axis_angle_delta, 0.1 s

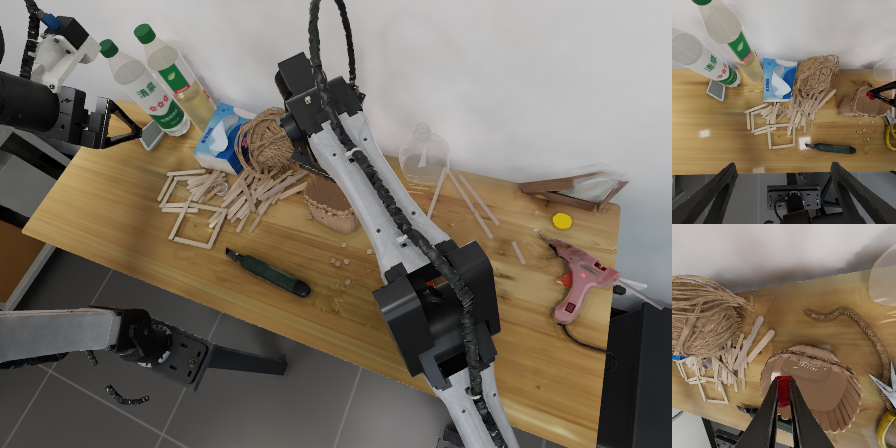R 389 84 112, 24 25 -94, -6 -96 -27, 14. L 276 352 292, 44 -2 -90, 0 -100 1, 93. Camera 91 -140 651, 33 29 -90, 35 -92 -17

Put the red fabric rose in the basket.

right position: -0.3 0.2 -4.1; rotation: -0.68 0.73 0.07 5.5; gripper: 1.0
